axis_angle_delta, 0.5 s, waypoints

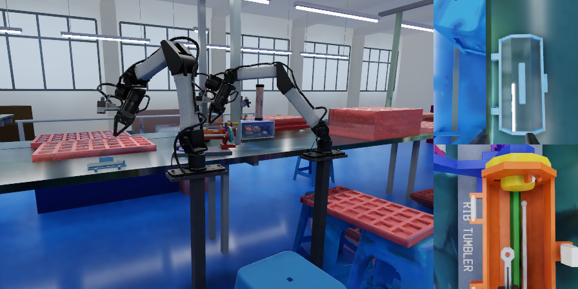R 330 108 157, 10 43 -90, 96 -28 -3, 4. L 244 552 137, -16 51 -85, 98 1 -18, 25. Camera -882 649 288, 89 -42 -18, -43 -90 0

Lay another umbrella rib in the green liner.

right position: 1.6 4.2 -2.0; rotation: 0.73 -0.64 -0.24 5.6; gripper: 0.0
left position: 0.0 0.0 0.0; rotation: 0.93 0.35 0.02 0.3; gripper: 2.4
